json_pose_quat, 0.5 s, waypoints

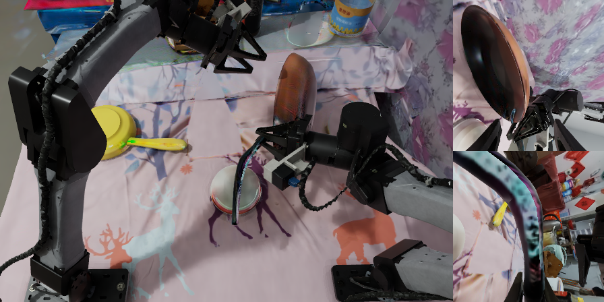R 254 -66 185, 39 89 -22, 36 7 93, 18. L 372 -50 266, -20 -89 -42, -30 -35 89, 56. Camera -78 9 722, 49 -1 -87, -2 -100 0
{"right": {"position": [0.254, -0.066, 0.185], "rotation": [0.032, 0.277, 0.730, 0.624], "gripper": 0.018}, "left": {"position": [0.372, -0.050, 0.266], "rotation": [0.539, 0.822, -0.182, 0.000], "gripper": 0.056}}

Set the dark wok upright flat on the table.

{"right": {"position": [0.253, -0.064, 0.191], "rotation": [0.038, 0.260, 0.728, 0.633], "gripper": 0.000}, "left": {"position": [0.371, -0.058, 0.261], "rotation": [0.551, 0.813, -0.189, -0.014], "gripper": 0.054}}
